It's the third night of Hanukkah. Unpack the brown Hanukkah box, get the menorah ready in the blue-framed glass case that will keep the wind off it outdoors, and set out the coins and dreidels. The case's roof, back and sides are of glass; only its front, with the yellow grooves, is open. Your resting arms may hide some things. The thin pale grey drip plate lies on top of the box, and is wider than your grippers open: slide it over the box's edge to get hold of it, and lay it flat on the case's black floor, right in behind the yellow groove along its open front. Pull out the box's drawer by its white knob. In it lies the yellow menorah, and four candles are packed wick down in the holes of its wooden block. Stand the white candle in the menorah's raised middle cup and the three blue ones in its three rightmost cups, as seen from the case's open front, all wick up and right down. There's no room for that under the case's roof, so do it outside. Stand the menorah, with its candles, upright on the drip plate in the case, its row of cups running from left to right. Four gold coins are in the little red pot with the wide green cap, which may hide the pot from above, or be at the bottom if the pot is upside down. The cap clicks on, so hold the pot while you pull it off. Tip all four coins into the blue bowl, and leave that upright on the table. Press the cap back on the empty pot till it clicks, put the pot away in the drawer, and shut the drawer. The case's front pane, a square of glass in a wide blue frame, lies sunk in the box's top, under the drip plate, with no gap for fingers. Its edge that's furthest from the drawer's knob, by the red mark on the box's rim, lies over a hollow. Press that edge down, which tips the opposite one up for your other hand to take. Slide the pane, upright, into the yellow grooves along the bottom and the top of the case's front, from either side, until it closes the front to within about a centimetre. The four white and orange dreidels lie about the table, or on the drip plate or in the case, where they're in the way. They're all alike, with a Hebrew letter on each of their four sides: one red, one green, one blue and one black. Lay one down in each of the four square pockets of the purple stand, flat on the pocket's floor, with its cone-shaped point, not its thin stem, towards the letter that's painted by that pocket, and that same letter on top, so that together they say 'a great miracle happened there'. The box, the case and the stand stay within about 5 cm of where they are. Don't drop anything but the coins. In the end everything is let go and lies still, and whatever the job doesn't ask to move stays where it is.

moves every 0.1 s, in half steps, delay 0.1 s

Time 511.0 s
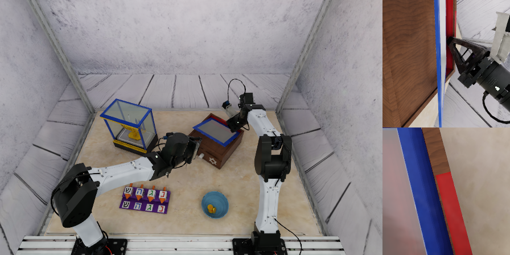C549 R547700419470585543580498560000 L507673375556541572526409531035

R499544480484502499500
R499540482484502499500
R499534482486502499500
R499528484488502499500
R499524486488502499500
